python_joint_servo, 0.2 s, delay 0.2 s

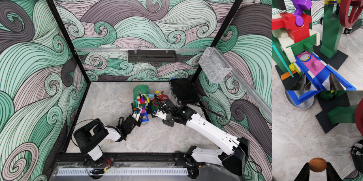R joints 41 72 64 -62 12 -31, 226 -151 170, 40 6 -91, 86 -35 36, 29. L joints -51 93 24 53 -16 -5, 291 18 112, 80 -55 -26, -57 -82 0, 40. Camera -126 57 887, 64 0 -76, 0 -100 0
right.servo_j([0.723, 1.258, 1.112, -1.079, 0.210, -0.534])
right.gripper.move(0.029)
left.servo_j([-0.894, 1.630, 0.422, 0.930, -0.274, -0.080])
left.gripper.move(0.040)

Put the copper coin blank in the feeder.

right.gripper.move(0.000)
left.servo_j([-0.882, 1.711, 0.477, 0.953, -0.266, -0.077])
left.gripper.move(0.041)
